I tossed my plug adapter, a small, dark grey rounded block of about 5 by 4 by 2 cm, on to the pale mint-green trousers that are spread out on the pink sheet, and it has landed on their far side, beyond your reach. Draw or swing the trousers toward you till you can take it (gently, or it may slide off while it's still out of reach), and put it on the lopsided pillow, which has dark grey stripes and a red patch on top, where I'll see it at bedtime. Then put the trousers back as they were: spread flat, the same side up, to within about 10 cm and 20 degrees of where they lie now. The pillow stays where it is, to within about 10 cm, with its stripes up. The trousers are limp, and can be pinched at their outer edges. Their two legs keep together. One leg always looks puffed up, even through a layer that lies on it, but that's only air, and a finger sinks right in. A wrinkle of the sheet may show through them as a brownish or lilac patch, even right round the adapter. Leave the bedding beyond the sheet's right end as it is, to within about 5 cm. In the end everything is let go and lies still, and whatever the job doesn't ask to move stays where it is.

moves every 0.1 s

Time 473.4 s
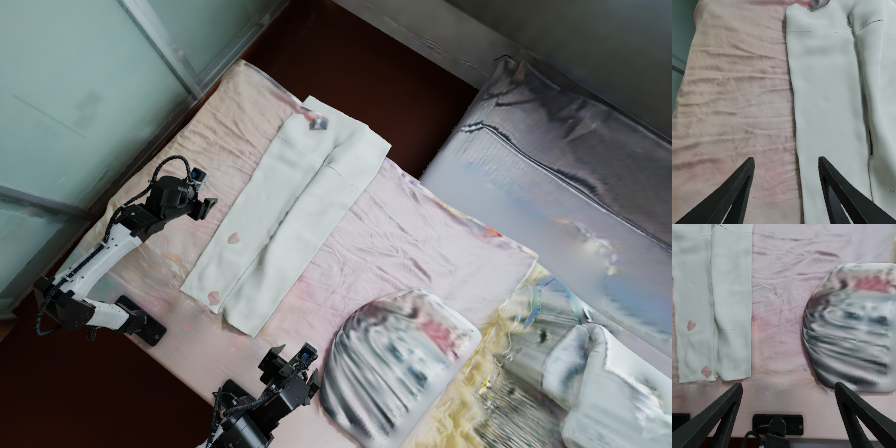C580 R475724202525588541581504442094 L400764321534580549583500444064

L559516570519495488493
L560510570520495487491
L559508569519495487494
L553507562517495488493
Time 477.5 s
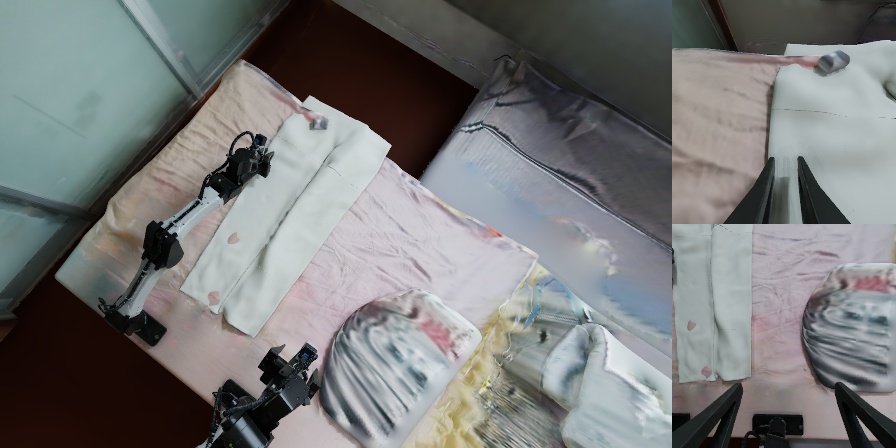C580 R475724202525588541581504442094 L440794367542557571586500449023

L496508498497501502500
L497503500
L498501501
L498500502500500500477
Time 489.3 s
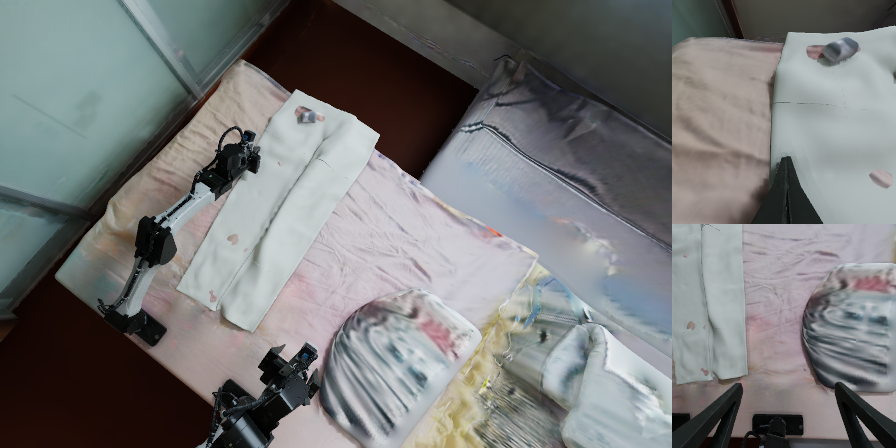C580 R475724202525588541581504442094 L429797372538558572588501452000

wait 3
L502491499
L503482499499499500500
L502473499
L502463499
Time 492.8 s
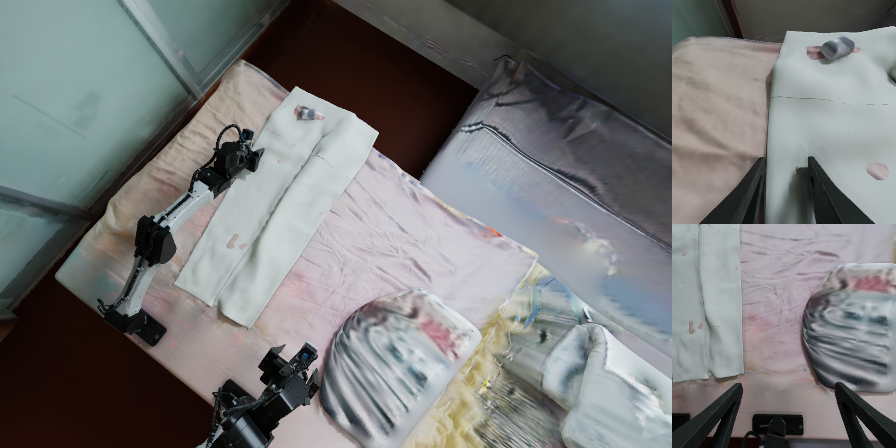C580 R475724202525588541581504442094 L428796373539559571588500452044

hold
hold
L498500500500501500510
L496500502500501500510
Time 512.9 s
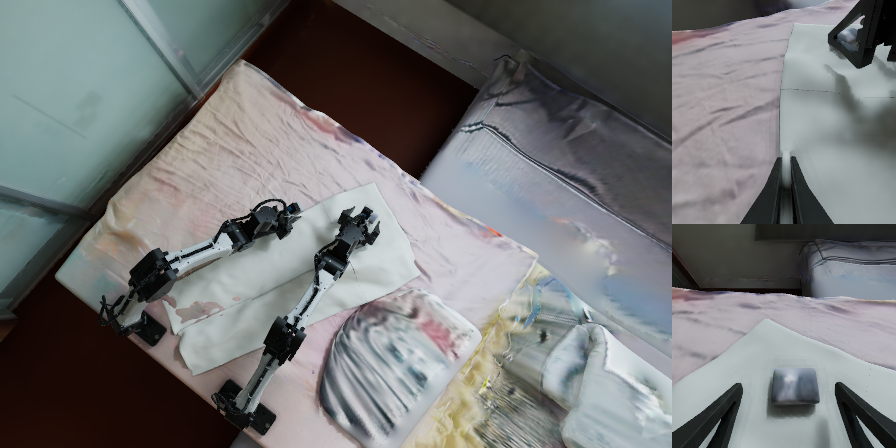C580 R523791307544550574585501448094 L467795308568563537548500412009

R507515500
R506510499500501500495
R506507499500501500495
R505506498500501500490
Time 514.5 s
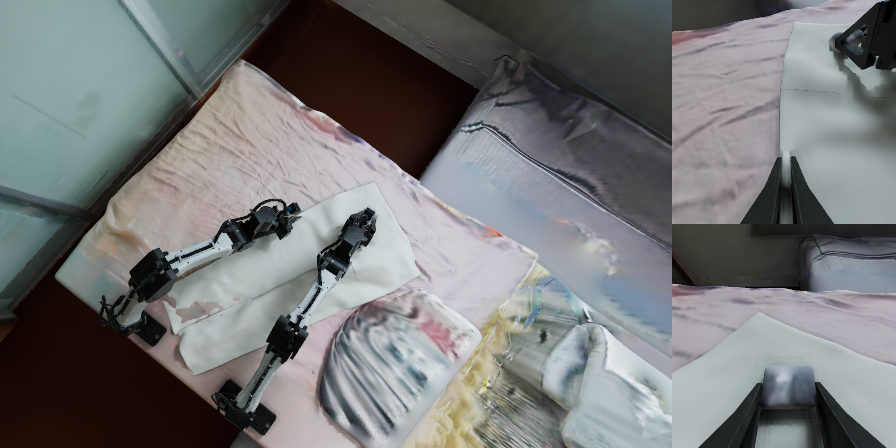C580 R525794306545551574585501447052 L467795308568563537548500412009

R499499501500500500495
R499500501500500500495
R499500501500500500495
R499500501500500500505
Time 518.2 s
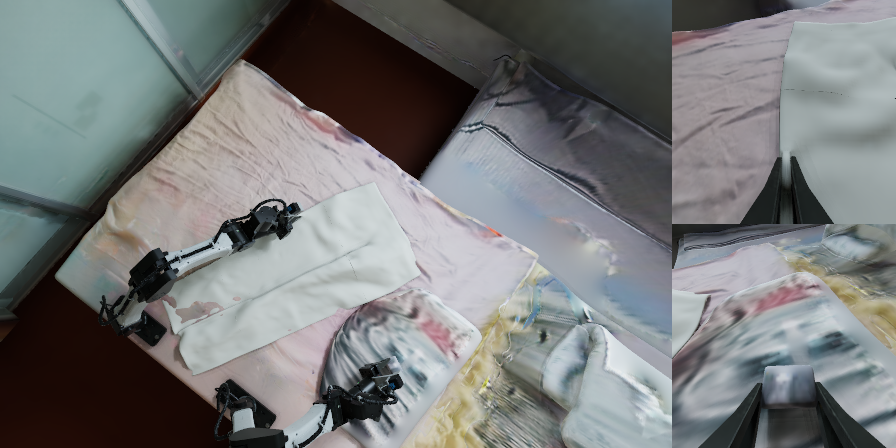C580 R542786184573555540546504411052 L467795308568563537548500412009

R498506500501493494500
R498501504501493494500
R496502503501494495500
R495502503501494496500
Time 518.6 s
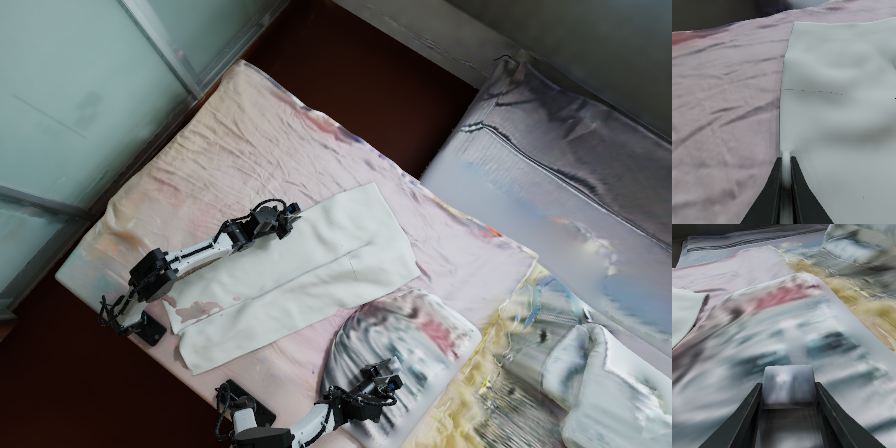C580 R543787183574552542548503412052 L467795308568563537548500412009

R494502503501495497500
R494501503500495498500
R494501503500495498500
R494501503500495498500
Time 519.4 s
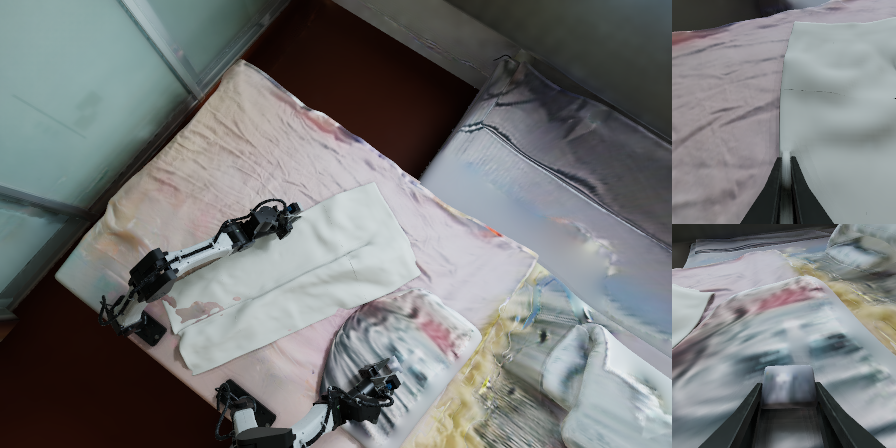C580 R542787184574550545551502414052 L467795308568563537548500412009

R497501501
R498501501
hold
hold
hold
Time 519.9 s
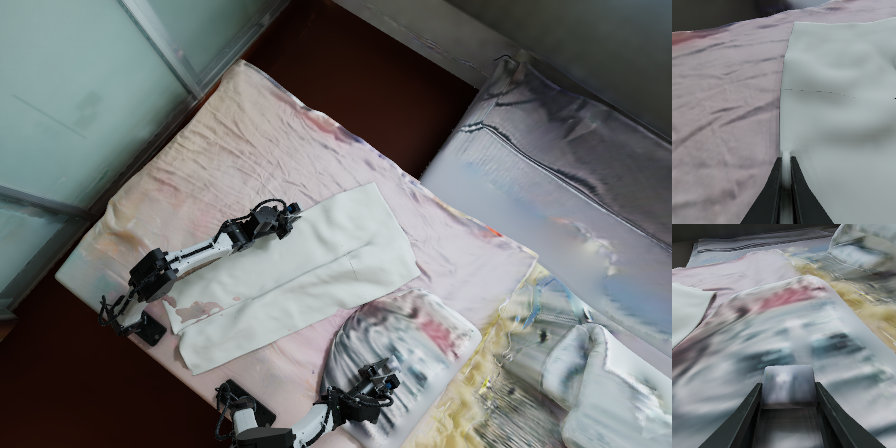C580 R542787184574550546552502414052 L467795308568563537548500412009

R499500500500500501528
R499500500500500500528
R500500500500500500518 L498500506500498500491
R501499499 L496499512500497500491
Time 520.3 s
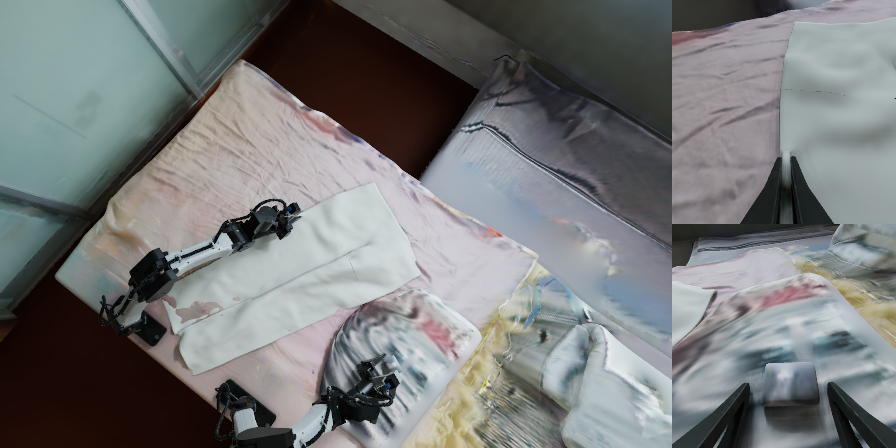C580 R541788184573550546552502414079 L467795308568563537548500412009

R500492499 L494499519500495500491
R499487498 L492500525500493500491
R496478496 L485504533499491501491
R493469494 L480511537498489503491
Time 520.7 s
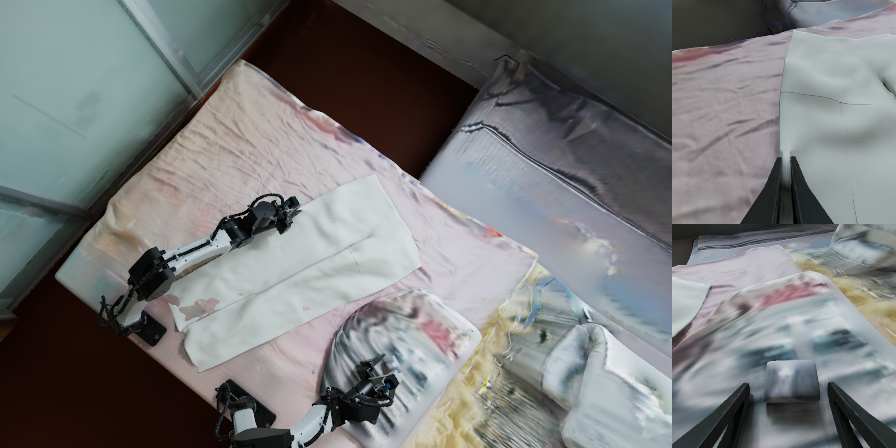C580 R540787184573551546552503415079 L468789313570559541551500414009

R489456491 L475518542497487504492
R484450489 L473524544496486505492
R478449486 L470532545495485507492
R473450485 L467541545494485508492
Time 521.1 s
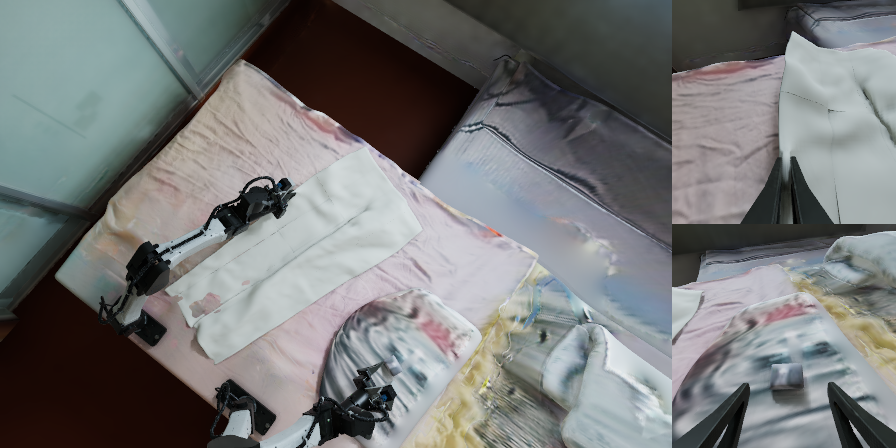C580 R536770180575548546551501414079 L463783328566555551561500421009

R472456485 L464545544493485509492
R472462486499499503500 L463546543493485508492
R477470489499499504500 L461543542493484508492
R481473491499499503500 L461542542493484507492
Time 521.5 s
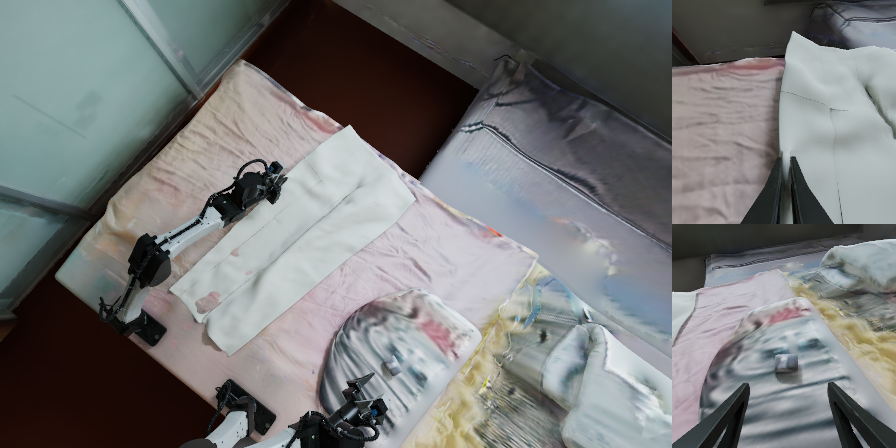C580 R528760176574550545551502414079 L455784341559556558571499429009

R490477496 L460541540493484507492
R496480498 L460542538493485507492
R500483499 L461543533493486507492
R502484499500500497500 L463544530493487507492
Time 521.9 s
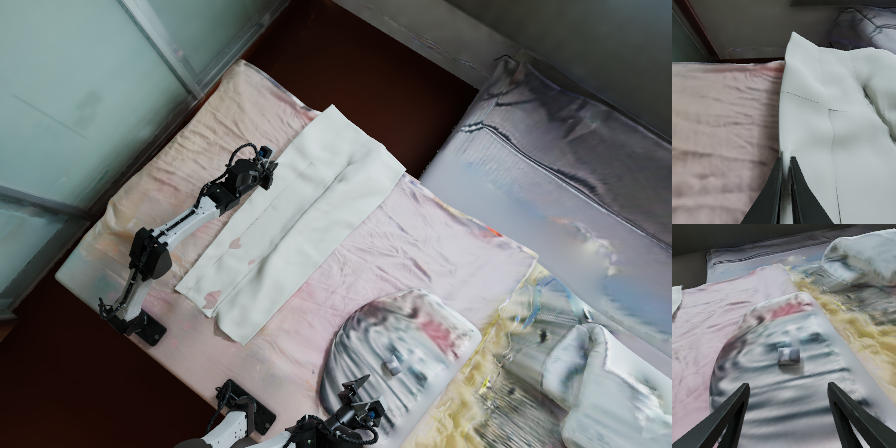C580 R526760175571553546552504414079 L446784354551556565579499439009

R503482499500500496500 L466544524493488507492
R504481499500500495500 L469544521493489507492
R504482499500500495500 L471544517493490507492
R503486499501500496500 L473544516493491506492
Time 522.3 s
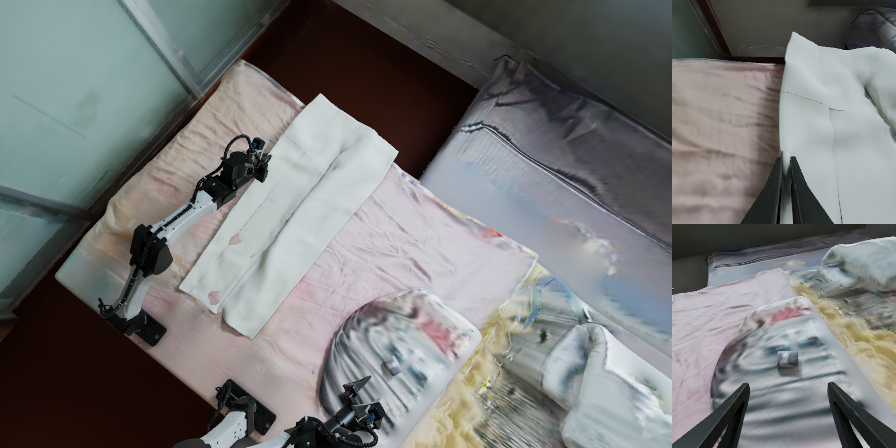C580 R526756175573551546552503414079 L440784360546556569584499445009

R501494500 L477544511493493506492
L481543506493494506492
L484543503493496507492
L487542501493496507492
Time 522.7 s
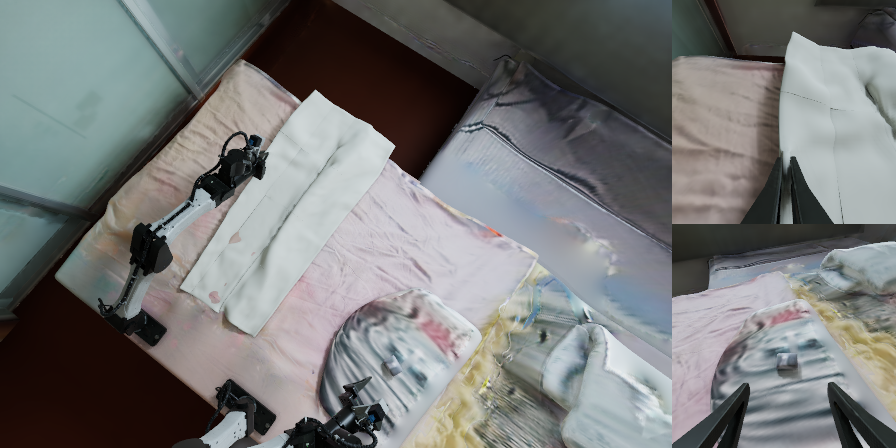C580 R527755175573550546552502415079 L438785363544557569585498447009

L487542501493497506492
L487542501493497506492
L488540500494497506492
L491530498495498505492
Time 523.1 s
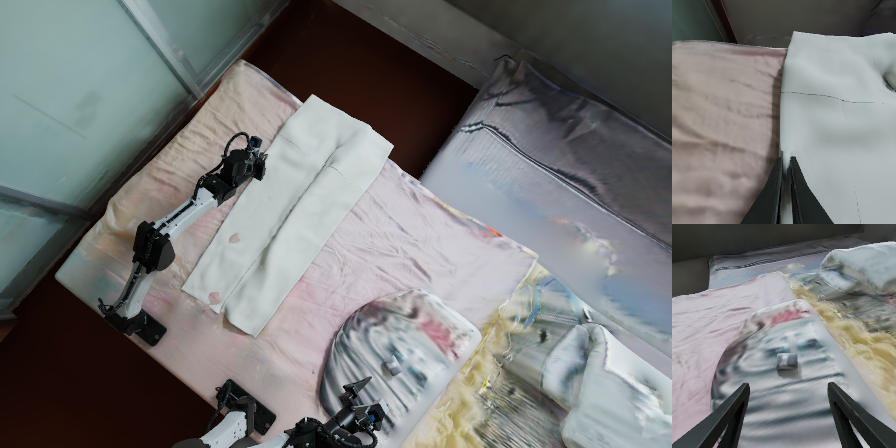C580 R527755175573550546552502415079 L435793363540561568587500450009

L496515497497499503492
L500502497
L502498498
L502498498
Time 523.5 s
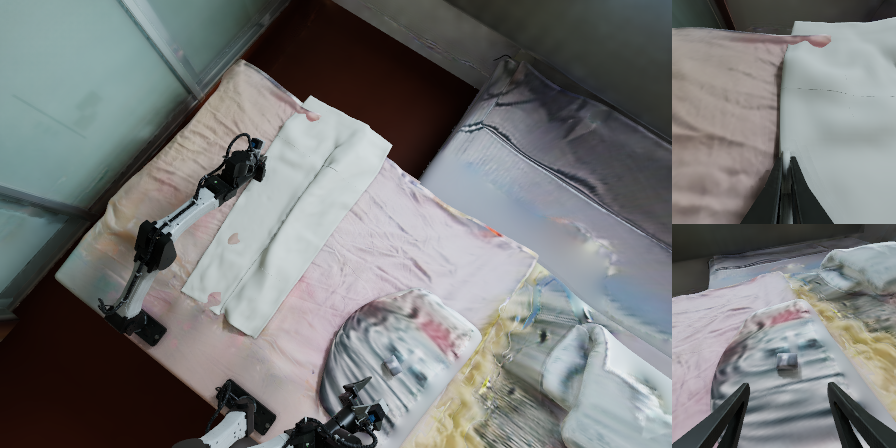C580 R527755175573550546552502415079 L434796363538563568587500451009

L501498498
L502498499
L501498499
L502498499
L502498499
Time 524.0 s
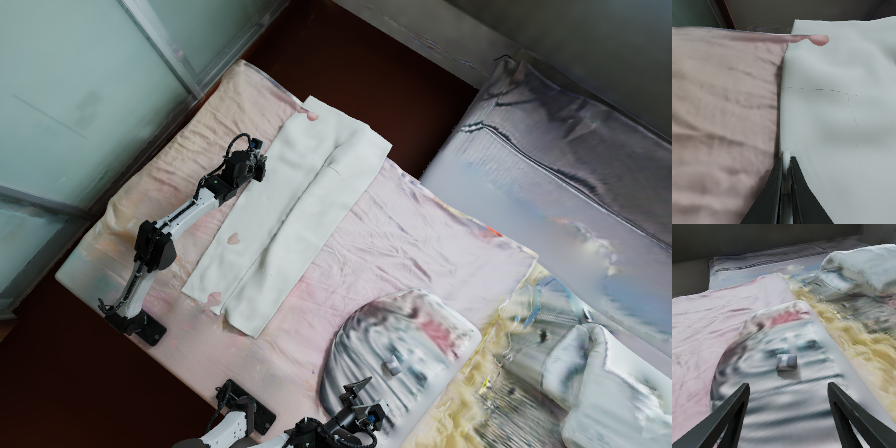C580 R527755175574550546552502415079 L434796363538563568587500451009

L502498499
L501497500
L501498500
L501497500
L501498500
L500497500500501500525
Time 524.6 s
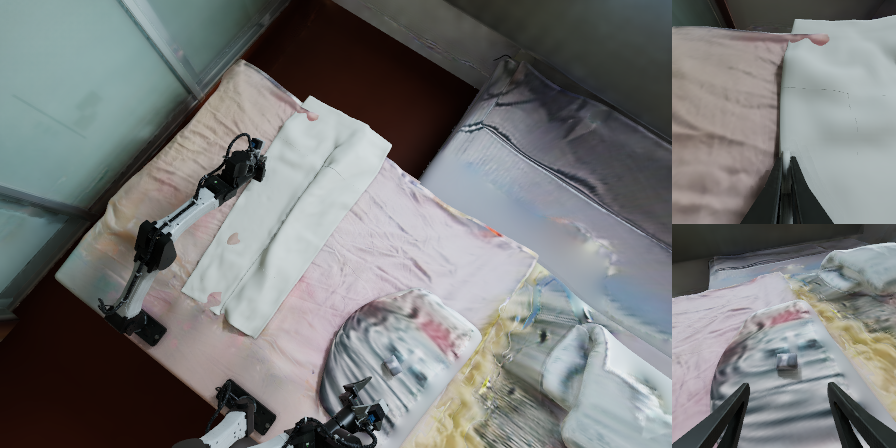C580 R527755175574550546552502414079 L434796363538563567587500451011

L500498500500501500525
L501497500500501499520
L502496500
L502496501
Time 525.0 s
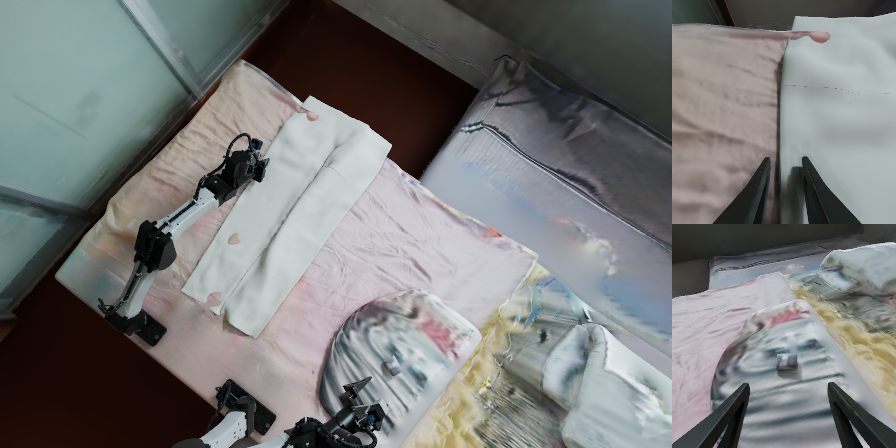C580 R527755175574550546552502414079 L434796363538564567587501451033

L502496501
L502496500
L502491500
L501485500
L500476498
L499466496
L495452488
L491439482
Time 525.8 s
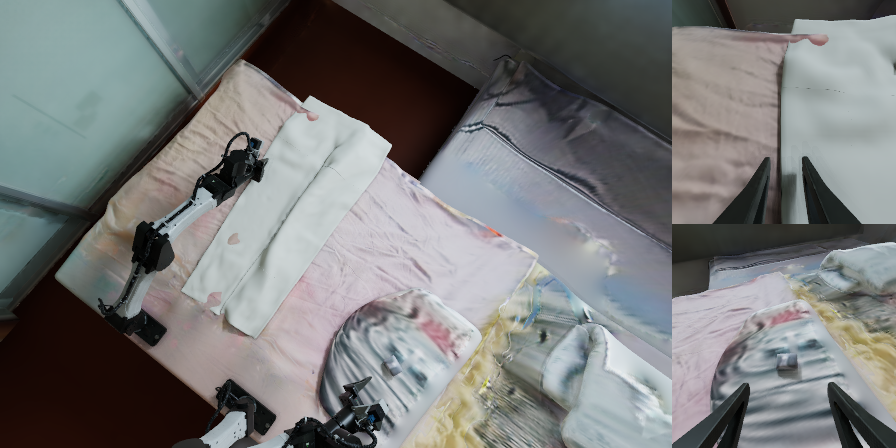C580 R527755175574550546552502414079 L433791361537565566587501451033

L484433471
L479436463
L476447459
L478455458
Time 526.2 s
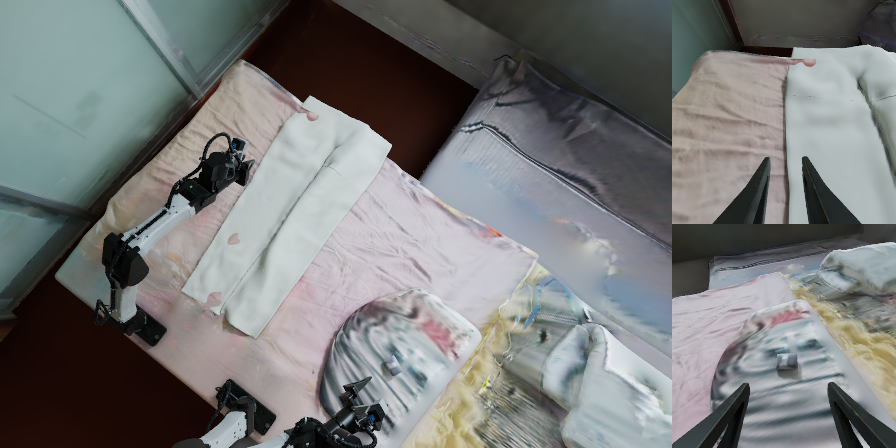C580 R527755175574550546552502414079 L426771351538563568587500451033

L484466463
L488475467
L493487478
L495499485
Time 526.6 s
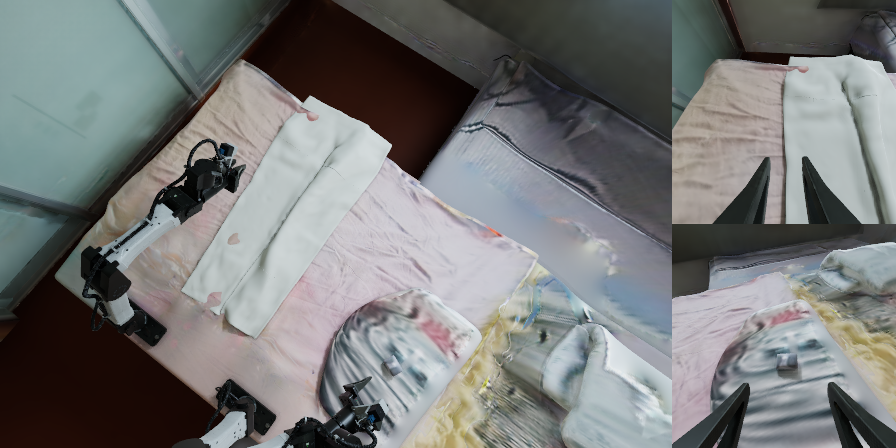C580 R527755175574550546552502414079 L423761344540561568586500450033

L496505490498499502500
L496507491498499502500
L497505491
L497503492
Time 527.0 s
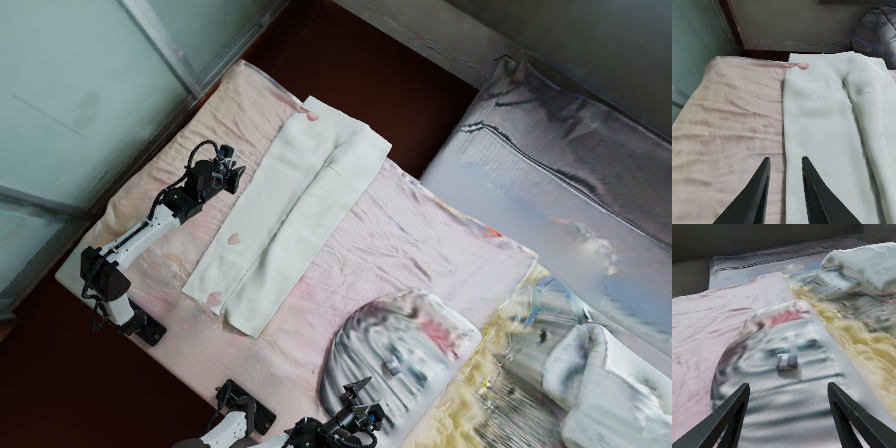C580 R527755175574550546552502414079 L422763343540562567586500449033

L498500494
L498496497
L498495499
L498498500
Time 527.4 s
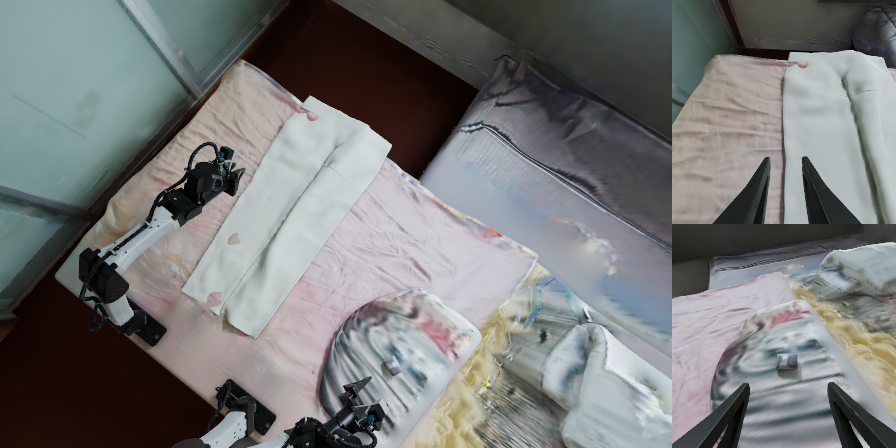C580 R527755175574550546552502414079 L422762342539563568587500450033

hold
L500503501
L500502501
L500502501
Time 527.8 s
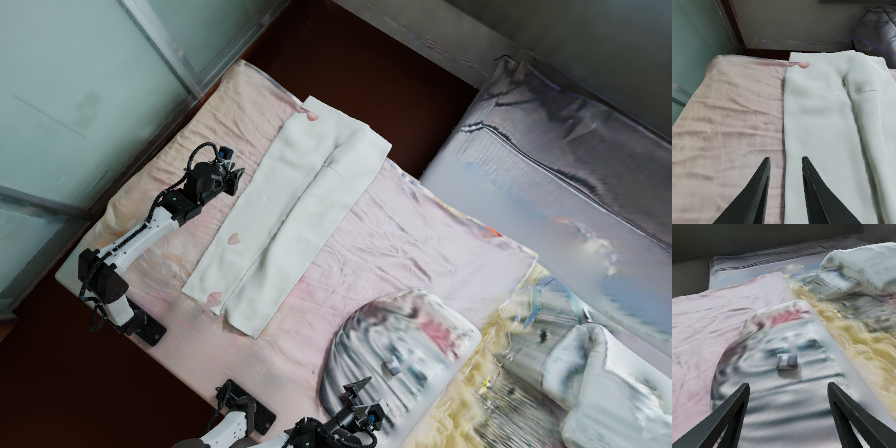C580 R527755175574550546552502414079 L422762342539563568587500450033

L500502501
L500502500
L500502500
L500502501
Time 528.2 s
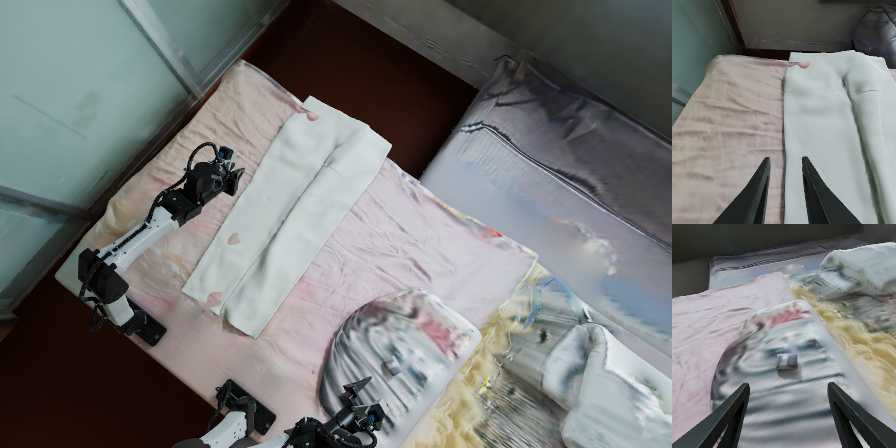C580 R527755175574550546552502414079 L422762342539563568587500450033

L500502501
L500502500
L500502500
L500502501
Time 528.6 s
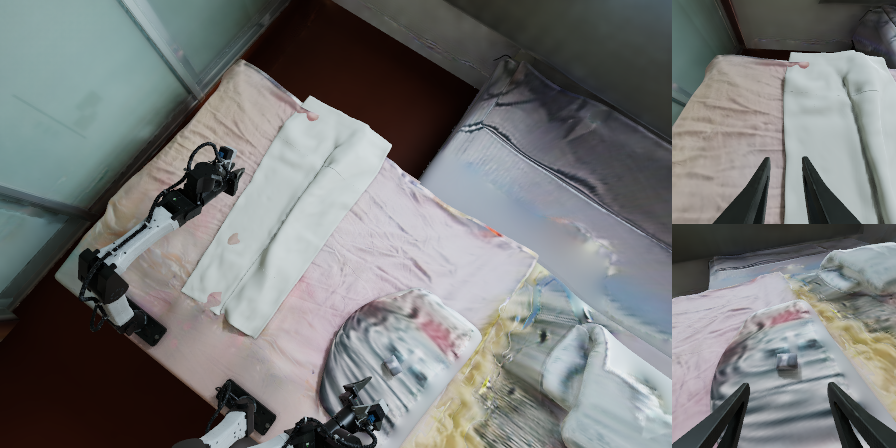C580 R527755175574550546552502414079 L422762342539563568587500450033

L500502500
done
